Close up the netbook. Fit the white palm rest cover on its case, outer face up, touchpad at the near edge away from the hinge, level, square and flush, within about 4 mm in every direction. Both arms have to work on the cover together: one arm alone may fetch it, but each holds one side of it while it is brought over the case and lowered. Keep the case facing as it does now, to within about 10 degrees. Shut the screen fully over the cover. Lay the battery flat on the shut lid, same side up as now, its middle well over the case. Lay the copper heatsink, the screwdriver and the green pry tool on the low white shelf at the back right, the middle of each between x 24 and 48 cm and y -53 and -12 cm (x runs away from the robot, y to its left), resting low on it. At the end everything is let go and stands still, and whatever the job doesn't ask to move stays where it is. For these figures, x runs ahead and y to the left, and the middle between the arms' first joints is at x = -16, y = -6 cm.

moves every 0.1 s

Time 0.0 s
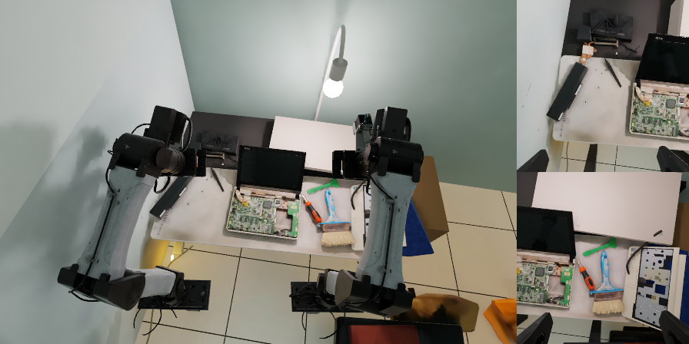C559 R558659349500589546600501498095 L446661352501589546600499500094

R505508492504504503460
R509515483507508506460
R515525470514514511462
R517525465521517513482
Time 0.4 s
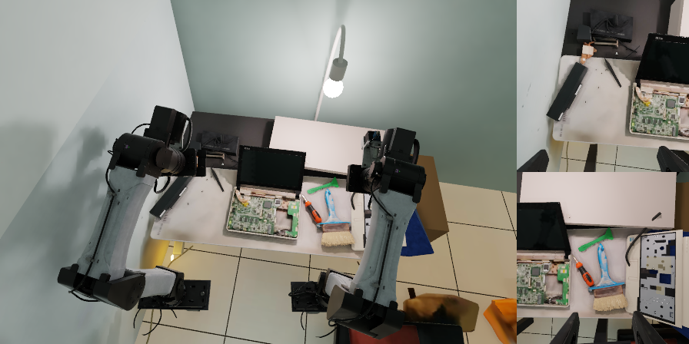C559 R563668340500587549599508485043 L446661352501589546600499500094

R517525467524518514490
R516522473525516513500
R514519480525511512500
R512518482524508511500
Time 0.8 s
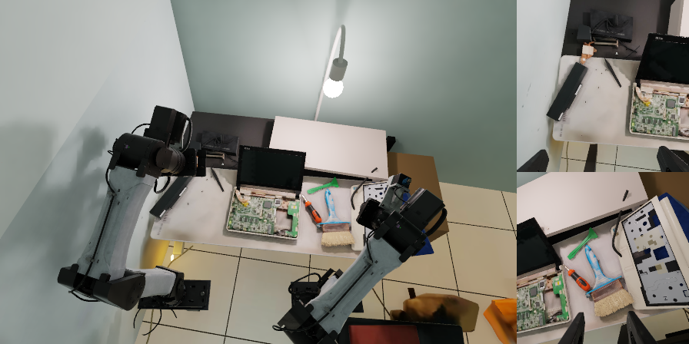C559 R571679326505577564588527461038 L446661352501589546600499500094

R509516483523506509500
R506516484522504508500
R505516482522504507500
R504517480522505507500
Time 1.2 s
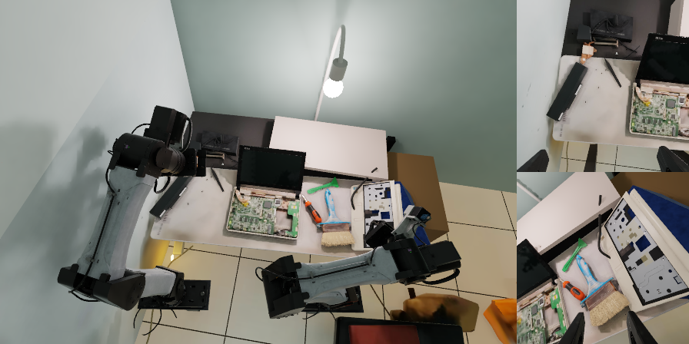C559 R579687317510566575576544452038 L446661352501589546600499500094

R506524477524507510500
R508529475526510510500
R511538480527513510500
R513543486527515508500
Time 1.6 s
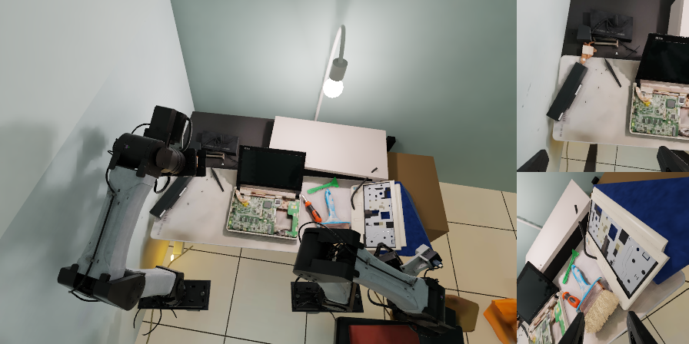C559 R584702306513551585554569451038 L446661352501589546600499500094

R514541498523514504500
R517538502518514500500
R518530505512512497500
R518525506510511498500
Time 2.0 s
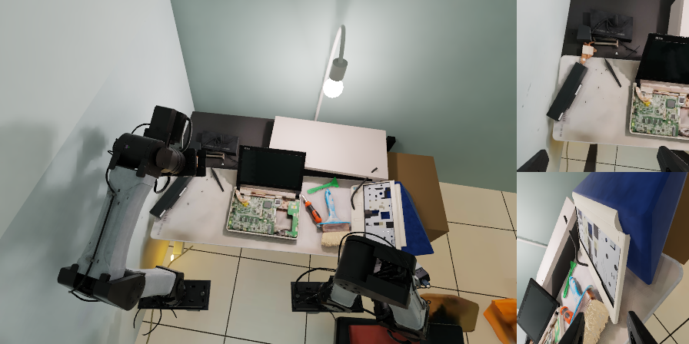C559 R586717307520538590542580457038 L446661352501589546600499500094

R515512505507508497500
R511502503506506498500
R509495502506504498500
R504494503506502500500
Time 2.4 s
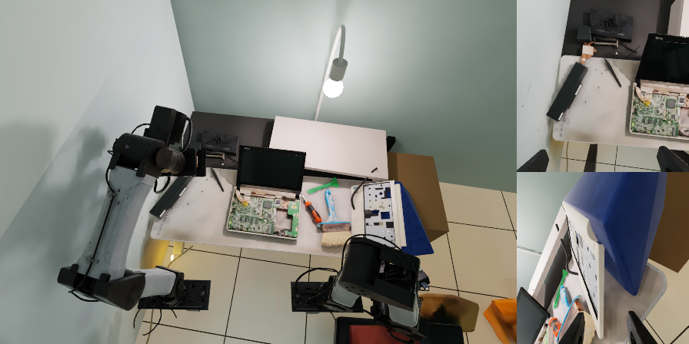C559 R589720307526536590543579456038 L446661352501589546600499500094

R500494504506501501500
R498494504506501502500
R498494504505501502500
R498496503503501502500
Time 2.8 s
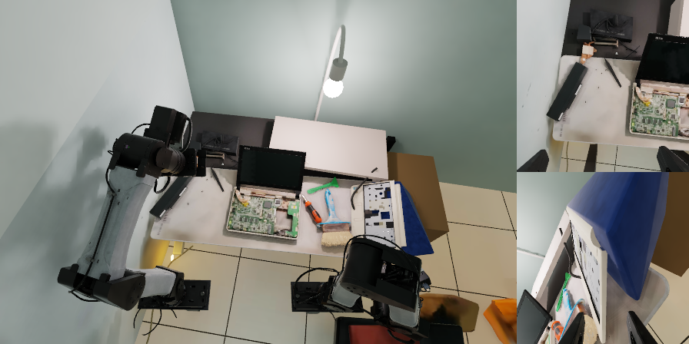C559 R590719307527533590542580458038 L446661352501589546600499500094

R497497503502500502500
R497499501
R499499500
hold
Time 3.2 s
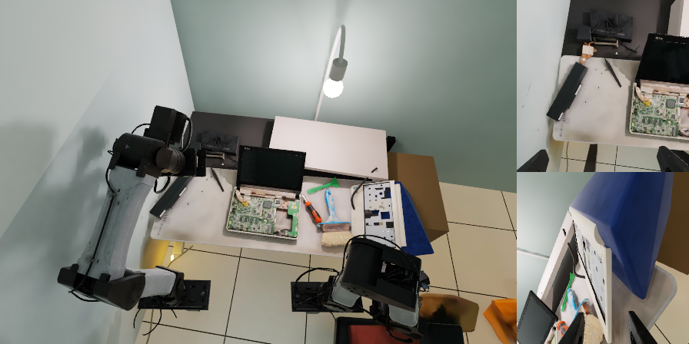C559 R589719308526532591540582460038 L446661352501589546600499500094

hold
hold
hold
R503502504499500498494
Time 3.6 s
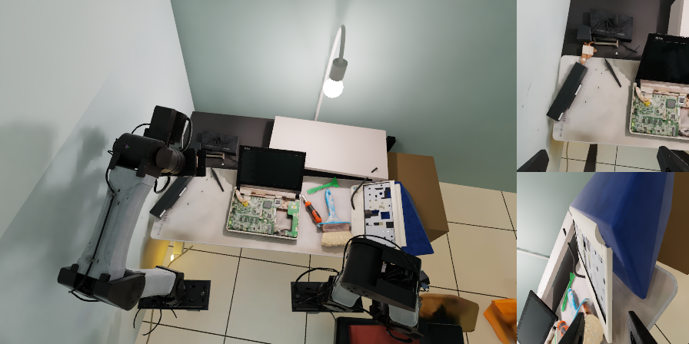C559 R589719308526532591540582460037 L446661352501589546600499500094

R504504509499500498494
R506505512
R509506512
R513505510
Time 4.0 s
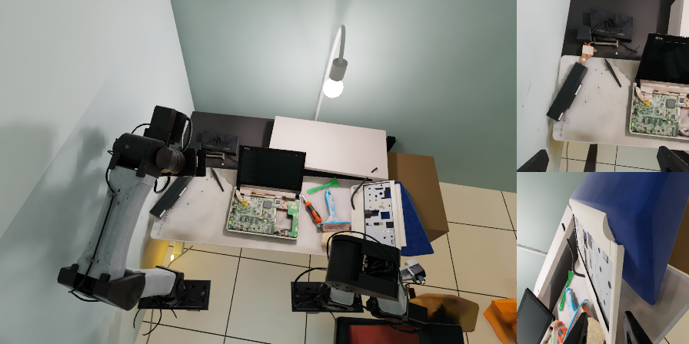C559 R588721313524533591542581460033 L446661352501589546600499500094

R514504510
R514502505501503500500
R514500501500503499500
R513499498500503498500
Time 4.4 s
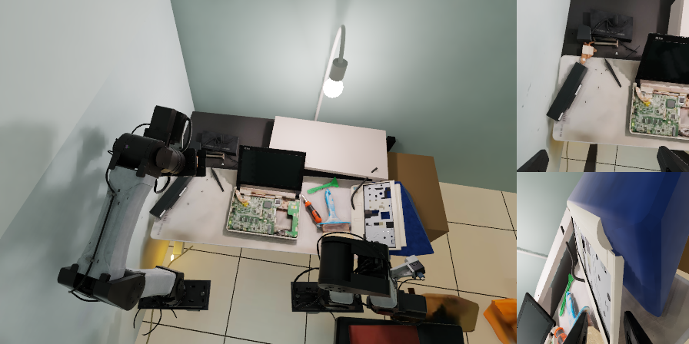C559 R589721315524532591540582460033 L446661352501589546600499500094

R508500498
R506501499
R504501499
R503501499
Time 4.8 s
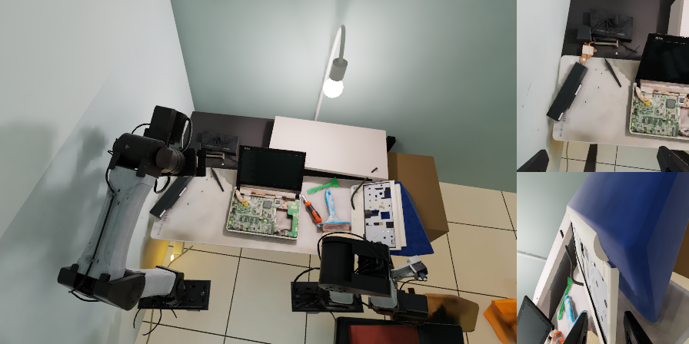C559 R591721315526532591541582460033 L446661352501589546600499500094

hold
hold
hold
hold
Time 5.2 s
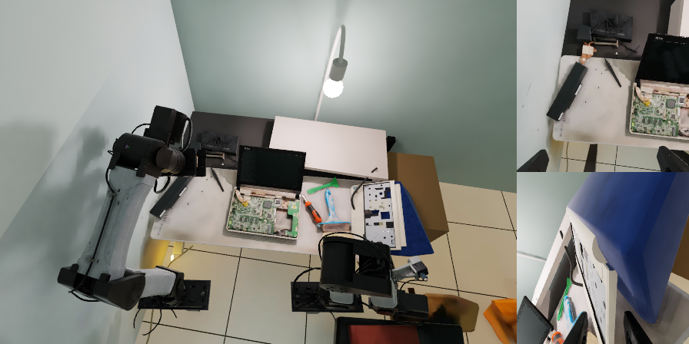C559 R591721314526532591541582460033 L446661352501589546600499500094

hold
R500502500499500501467
R501503500499500501467
R501503500499500500487
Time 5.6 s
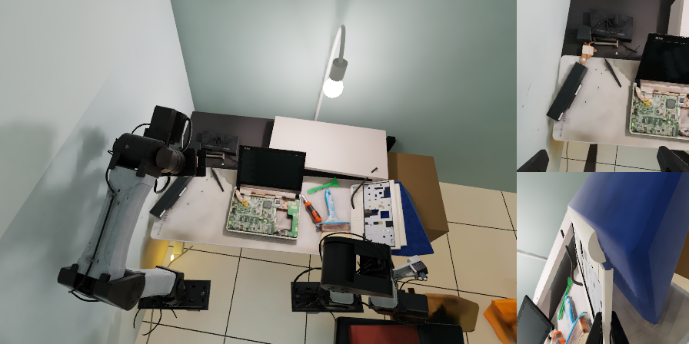C559 R591721315525531592541582461008 L446661352501589546600499500094

R502503499499501500493
R502502499499501500493
R502502498498501500493
R508496496
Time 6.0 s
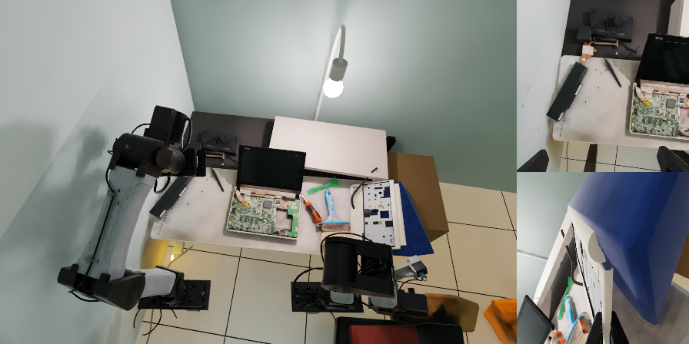C559 R591721315525531592541582461008 L446661352501589546600499500094

R514490494
R514479493
R512470493
R499463495
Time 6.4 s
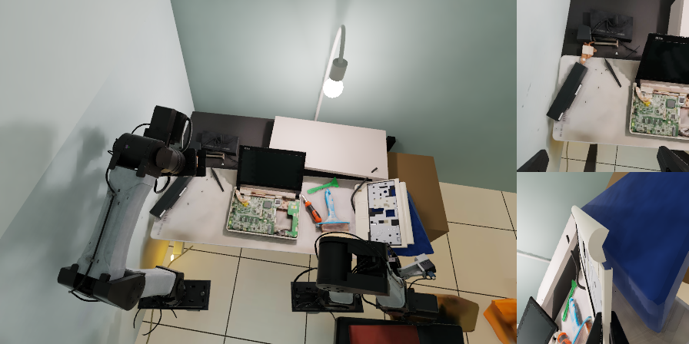C559 R594715314525531592544581461007 L446661352501589546600499500094

R487459497
R480452500500501504494
R479445502501501506495
R484437502501501507496
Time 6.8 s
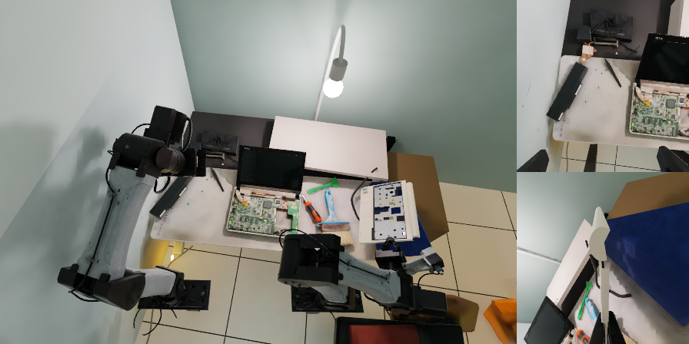C559 R591699314526532591546579459003 L446661352501589546600499500094

R487433502501501506497
R489441502502501507498
R489450504503501507498
R489470504504500507498
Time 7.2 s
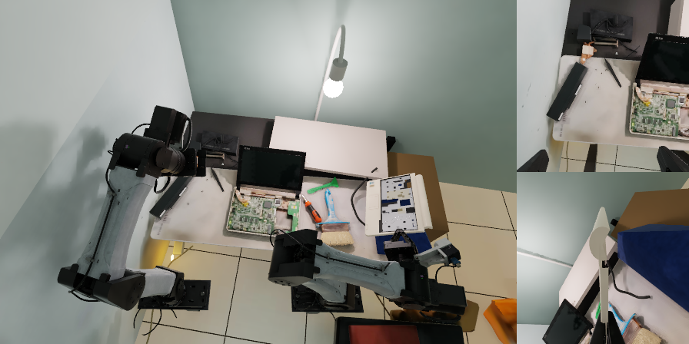C559 R590682314527534590544579457003 L446661352501589546600499500094

R491483503503500505498
R493490503503500503498
R495490502
R497489502
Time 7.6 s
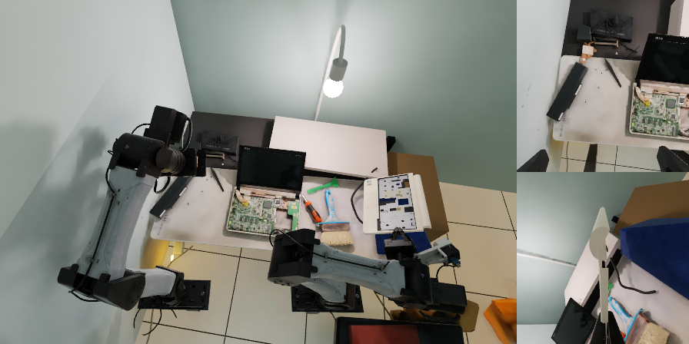C559 R588682314526535590539582457003 L446661352501589546600499500094

R497489502503499498498
R499489502502500497498
R499491501502500497498
R500493501502499497498
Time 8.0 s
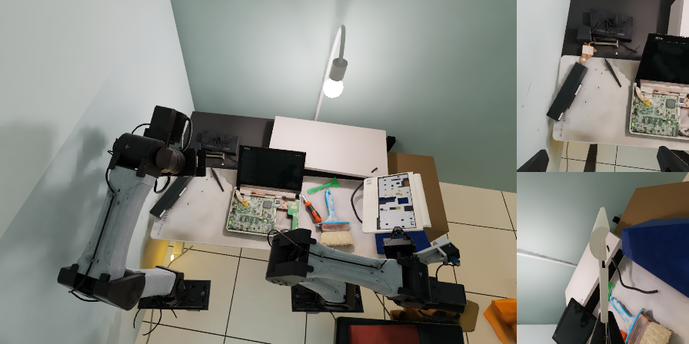C559 R588680314526535590540581457003 L446661352501589546600499500094

R501495501
R500497501
hold
hold
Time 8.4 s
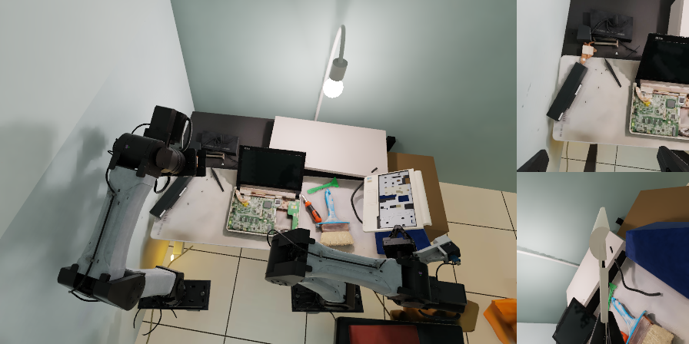C559 R587678315526533591542581459003 L446661352501589546600499500094

hold
hold
hold
hold
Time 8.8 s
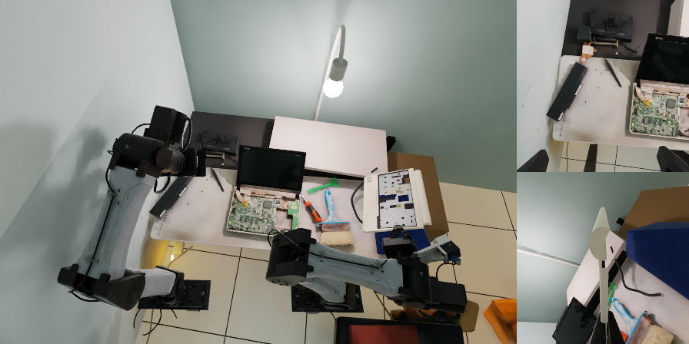C559 R587678315525532591543581459003 L446661352501589546600499500094

hold
R497500506500495500498 L508501505502505501460
R493499512500490499498 L515503510504511502460
R488498521499482498498 L528506519508520503464
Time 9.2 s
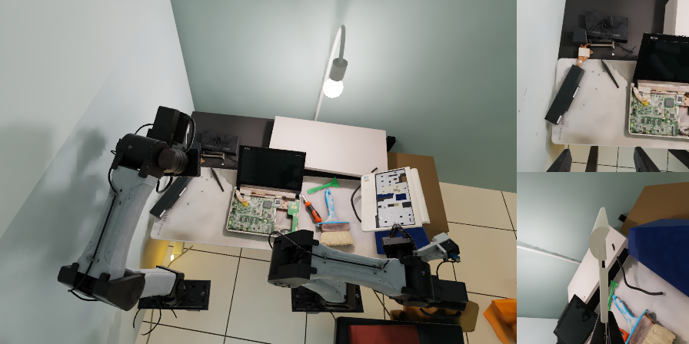C559 R586679317520533592545581462003 L449662353503588547600500494051

R485496527499476496498 L536507526511527504484
R483495529498473495498 L544506532514533505492
R482495529498472494498 L548504537516536505500
R481496530498472494498 L551504539518538505500
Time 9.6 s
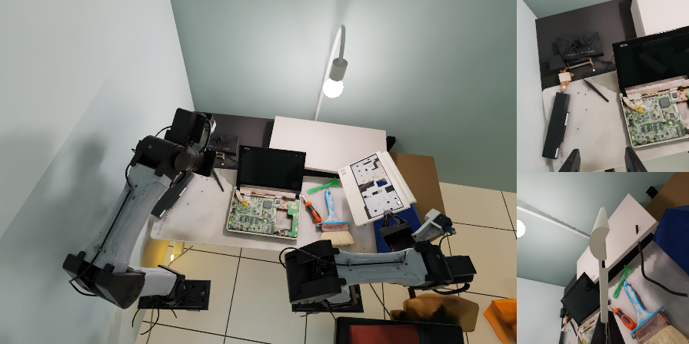C559 R581678326493533594556580476003 L461666361514584552593507465040

R479497531498473494498 L552504539518538505500
R478497532498473493498 L553503538519539504500
R479498532497473493498 L554501539519540504500
R481499534497473493498 L554501538519540504500
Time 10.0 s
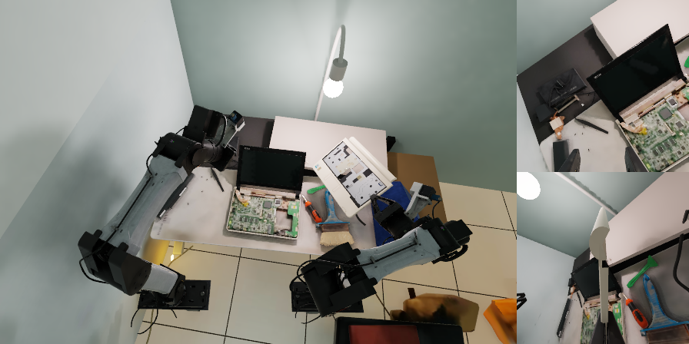C559 R573676338465533587563577496003 L475670371529578555574518435040

R481500534496473493498 L556501536519541504500
R479502536496473492498 L557498535520541503500
R478502537496474492498 L557492535521542502500
R476502540496474493498 L557489534522542501500
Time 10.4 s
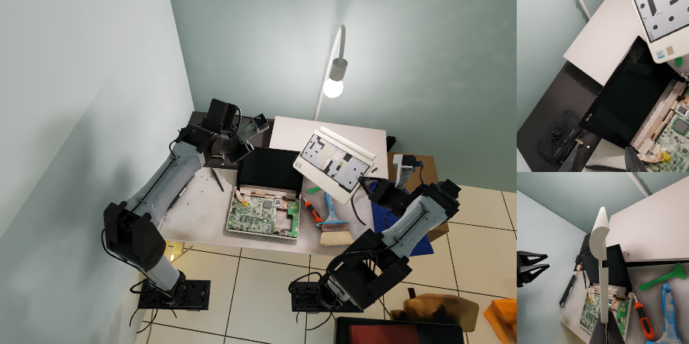C559 R566674351441536573566574517003 L490676382545574550543530415040

R475502541495474493498 L557490533521542501500
R478503535495478494498 L557493530520542502500
R481504528495482494498 L556496529520542502500
R488506512495490496498 L552498524518541503500
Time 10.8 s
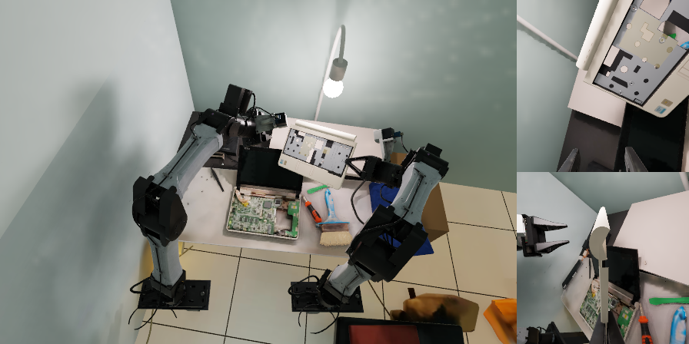C559 R559673364427539557563571532003 L506676394560568542508547412040

R493506503495495497498 L546500519516539503500
R497507497495498497498 L535500509512533503500
R498507497495499497498 L525501501509528503500
R499507497496499497498 L513502493504520502500
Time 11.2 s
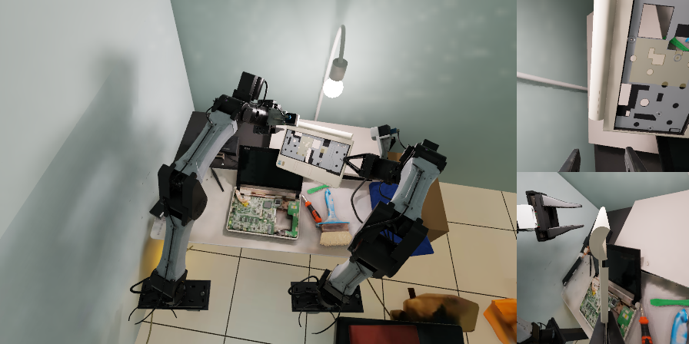C559 R558673364427540555563570533003 L517676401569565532481559421040

R499507497496499498498 L507501491501513501500
R498505498497499498498 L503503490498508501500
R498504499 L503502494498505500500
R499502500 L503503496498504499500
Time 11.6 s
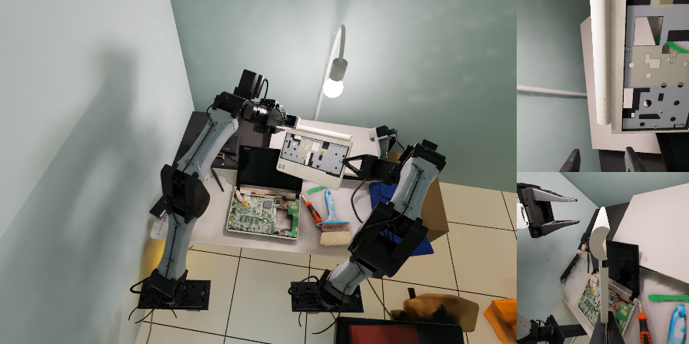C559 R558674364427543553564570532003 L517675400570566529475560424040

L503504496498503499500
L503503497498502499500
L502502499
L501502499
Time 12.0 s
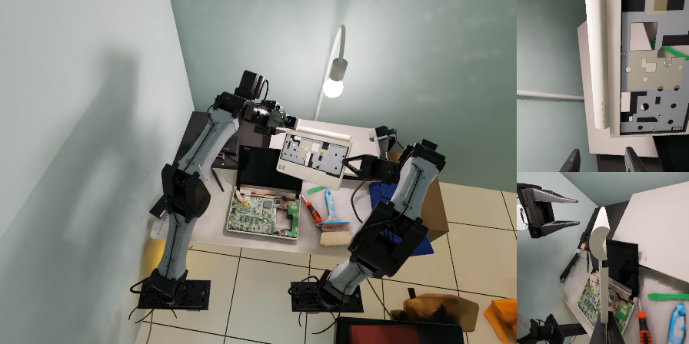C559 R558674364427543553564570532003 L518676399571566526473558423040

hold
L500498500
L500498500
L499498500
L500498500
L500498500
L500498500
L500498500
hold
L507505504501499499494
L515511507501499498494
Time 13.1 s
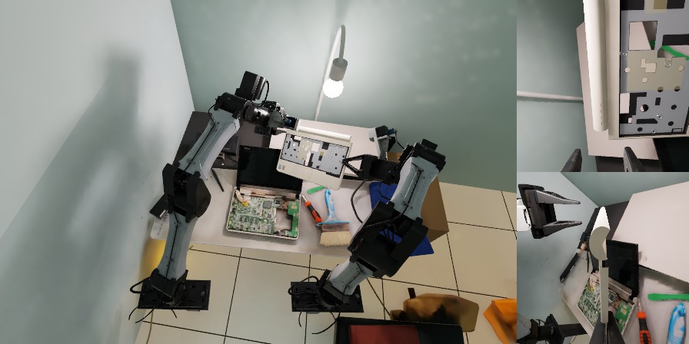C559 R558674364427543553564570532003 L519677399571565526474559423036

L521516509
L523520511
L521525513
L517523514
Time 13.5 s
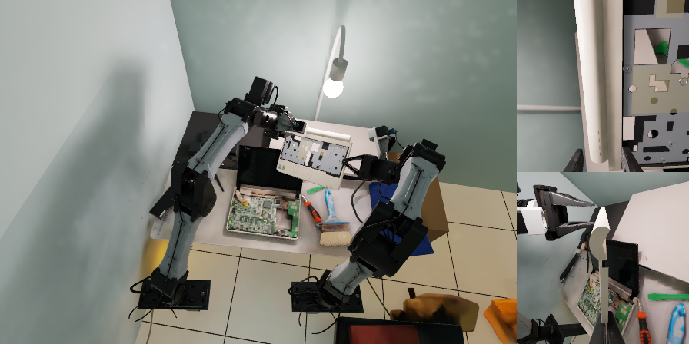C559 R558674364427543553564570532003 L526683400573565524473558423034

L510512513501497500500
L504503510502497499500
L501499509502497499500
L500500508502497500500
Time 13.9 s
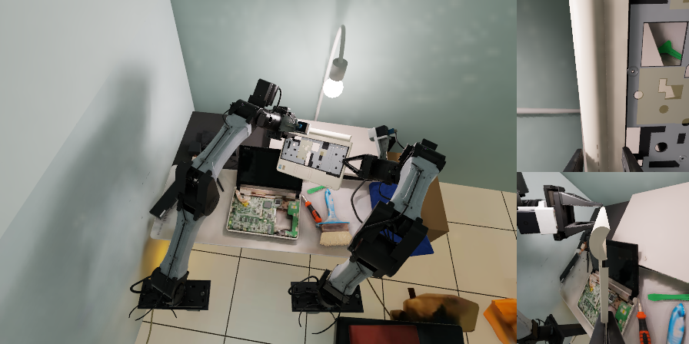C559 R558674364427543553564570532003 L528685401573564524474559423034

L499501507
L499501507
L499501507
L499501506
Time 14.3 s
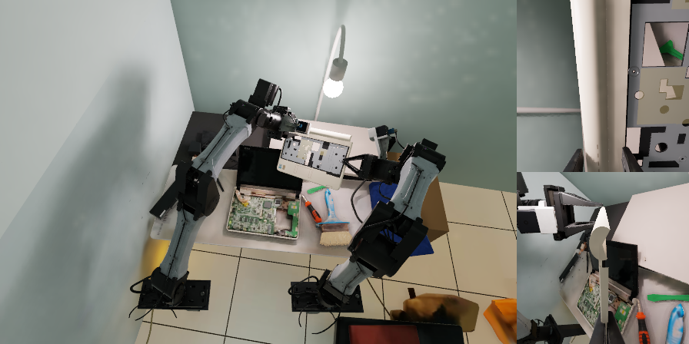C559 R558674364427543553565569532003 L528685401573564525475559423034

L499501505
L500501504
L500501503
R499500498 L500501503
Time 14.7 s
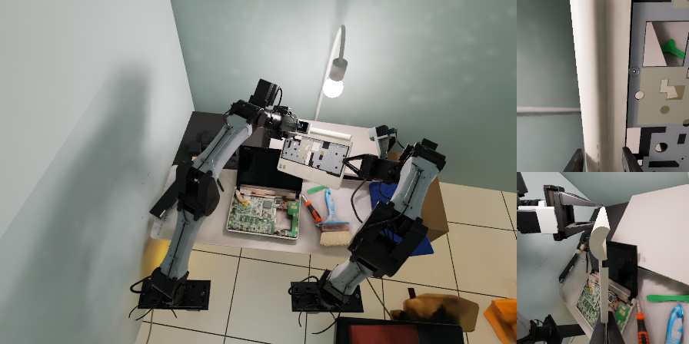C559 R558674364427543553565569532003 L528685402572564526475559423034

R499500498 L500501503
R499500498 L500501503
R498500498 L500501503
R498500498 L500501503
R498500498 L499501503
R498500499 L499501502
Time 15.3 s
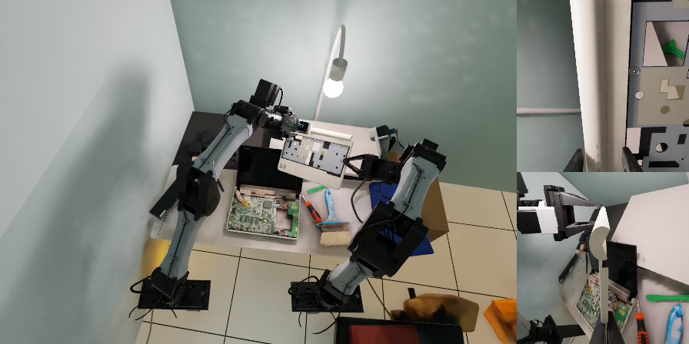C559 R559674364428543554565569532003 L529685402572564526475559424034

R498500499 L498500502
R498500499 L499500502
R498500499
R498500499
R498500499
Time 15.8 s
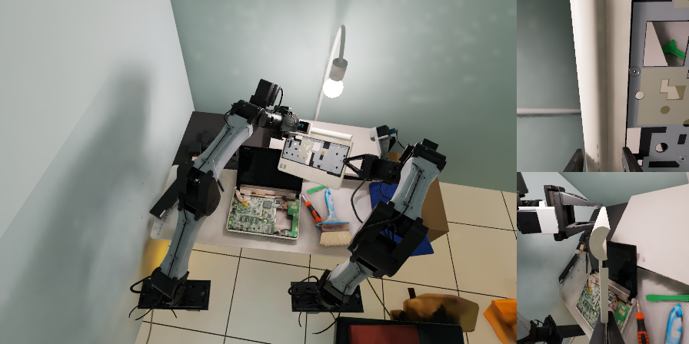C559 R559674364428543554565569532003 L529685402573564526475559424034

R498500499
R498500499
R498500499 L499498503500500500491
R498500499 L499496504500500500491
R498500499 L500496505500500500482
R498501498 L499495504501499499482
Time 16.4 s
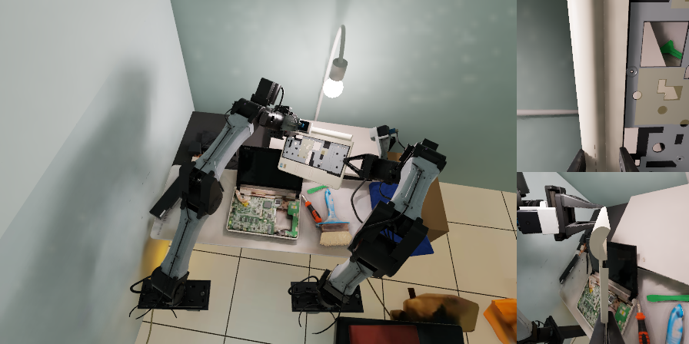C559 R559674364428543554565570531003 L529685402572565524474558423030

R498501498 L498496504501499499491
R498501498 L498496504501499499491
R498501498 L498496504501499499491
R498501498 L498496504
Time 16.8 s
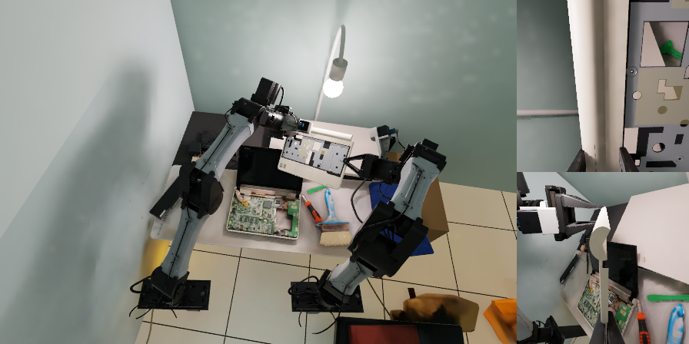C559 R559674364427543554564570531003 L529685402572565524473558423030

R498501499 L499495504
R498501499 L499496504
R499501499 L499496504
R499501499 L499496504
R499501499 L499496504
R499501499 L499496504
R499501499 L499497504
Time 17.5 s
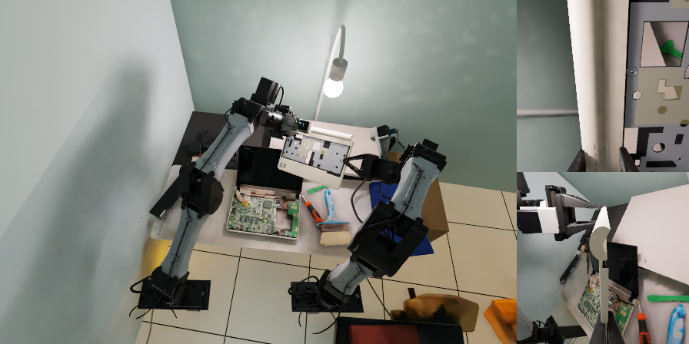C559 R558674364427542554564570532003 L529685402572565524473558423030

R499501499 L499497504
R499501499 L499497504
R499501499 L499497503
R499502498 L499498503
R499502499 L499498503
R499502499 L499498503
R499502499 L499498503
R499502499 L499498503
R499502499 L499498503
R499502499 L499498504501499499514
R499502499 L499498503
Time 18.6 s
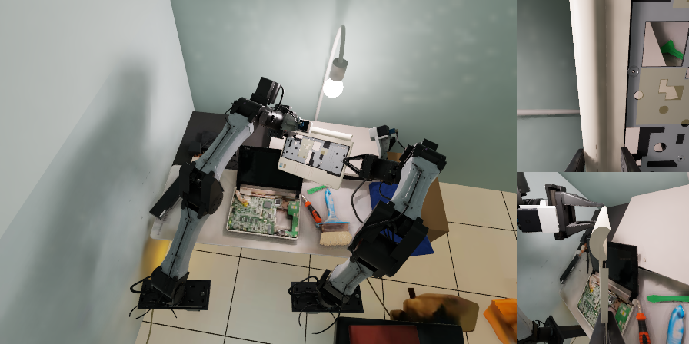C559 R558674364427543554564570532003 L529684402572565524474558423037

R499501499 L499498503
L500500501501499500490
L500500501501499500490
L500498502502499500494
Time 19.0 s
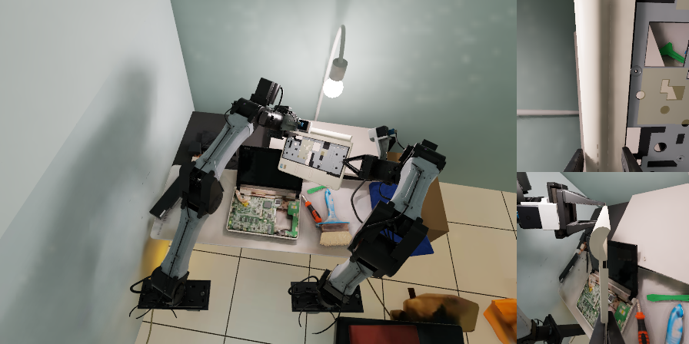C559 R558675364427543553565569533003 L529685402573564523474557422034

L499495503503499500500
L499494503504499501500
L499494503503499501500
L497493502503499501500
L495491501503499501500
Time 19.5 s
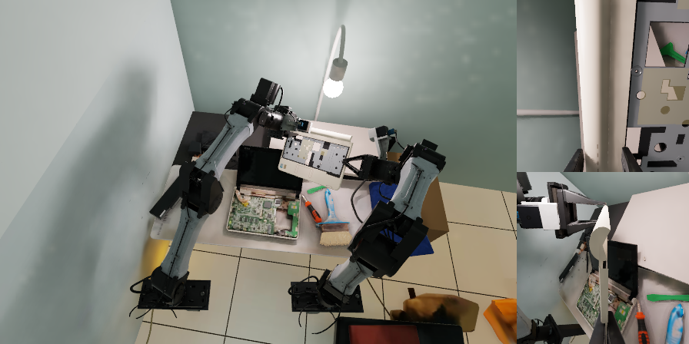C559 R558675364427543553565569532003 L529685402573564523475557422034

L495491502503499501500
L496491502503499501500
L497491502503499500500
L498493503503499500500
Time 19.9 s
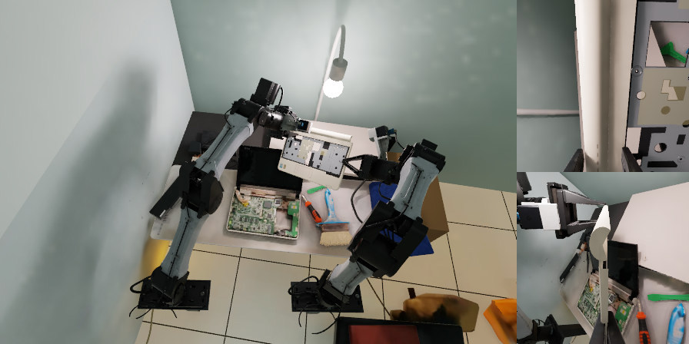C559 R558675364427543553564570532003 L529685402573564523475557422034

L498493503503499500500
L498493503503499500500
L498493503
L498493502
L498493502
L498493502
L498494502
L499496501
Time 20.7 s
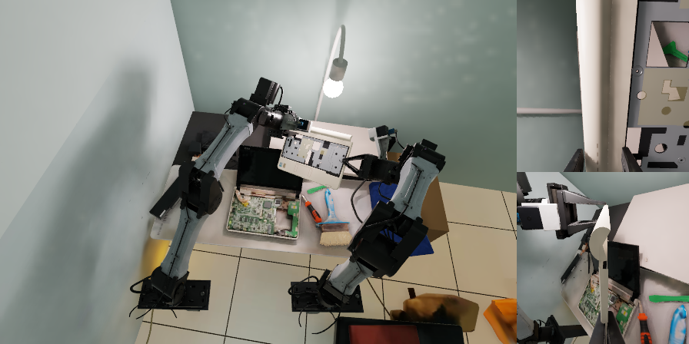C559 R558674364427542553564570532003 L529684403573564525475558423034

L499497501
R501502499 L499498501
R501502499
R501502499
R501502499
R501502499 L498498500
R501502499 L495496499
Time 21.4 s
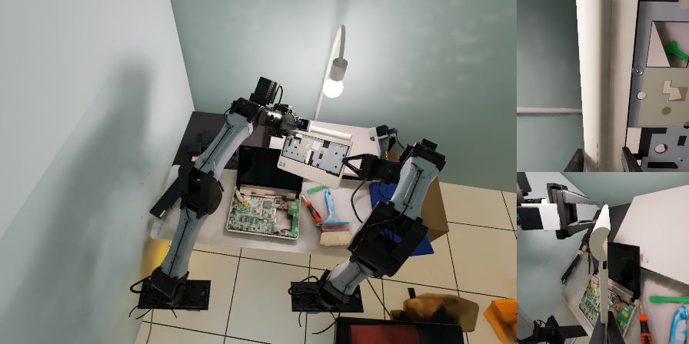C559 R558674364426542553563570532003 L529684403573564525475559423034

R501502499 L493494498
R501502499 L491492497
R502502500 L493493499
R503502500 L494494500
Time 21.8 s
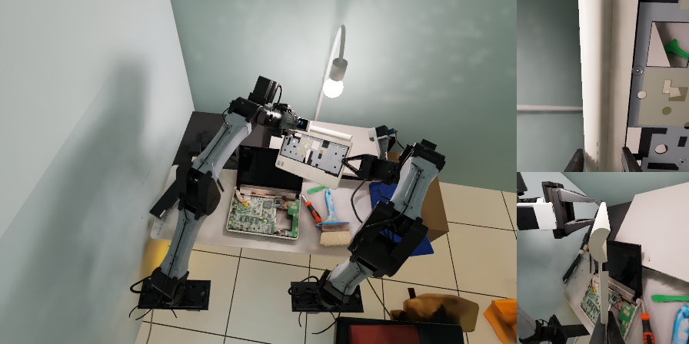C559 R557674364426542553563571532003 L528682403572564527475560424034

R503502501 L495496500
R503502501 L495496500
R503502501 L495498500
R503502500 L496498499
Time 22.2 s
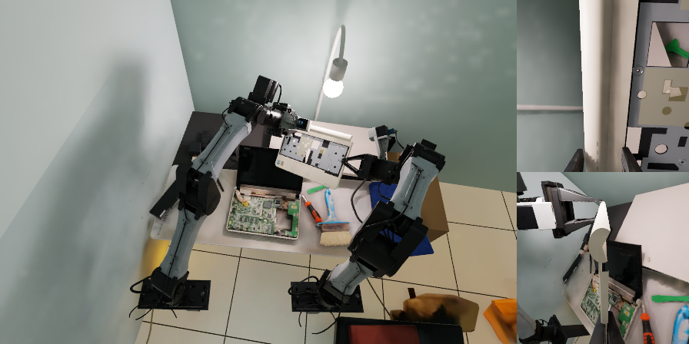C559 R557674364426541553563571532003 L528682403572564527475560424034

R503502501 L495499500
R503502501 L496500499
R503503500 L497503499497501500500
R503503501 L500505497497502500500
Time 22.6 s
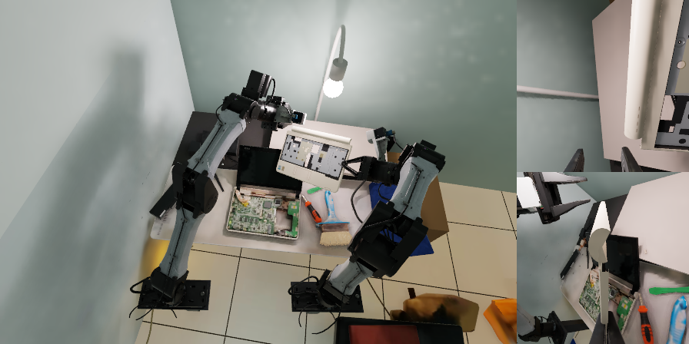C559 R557676362427547550565571528003 L522677409571561536480565427033

R502495506505501501498 L511514482492506501500
R501492508507501502498 L520523473490508502500
R501492508507501502498 L520522473490508502500
R500492507506501503498 L512518480491506501500
